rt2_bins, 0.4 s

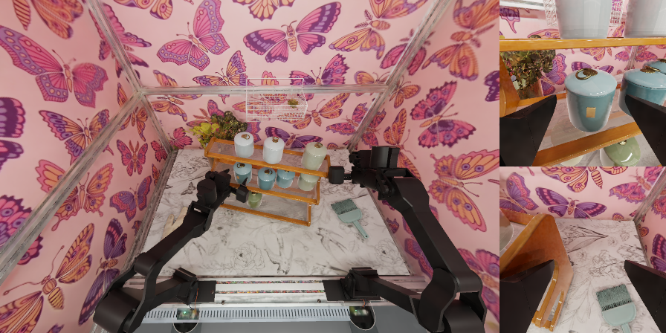R 353 -296 279, 76 3 -65, 4 -100 -1, 86. L 372 124 230, 85 -50 -16, -51 -86 0, 86. Camera -48 69 800, 63 0 -77, -1 -100 -1

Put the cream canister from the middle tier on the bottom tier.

0 128 128 128 128 128 128 0 104 142 148 128 128 128 0
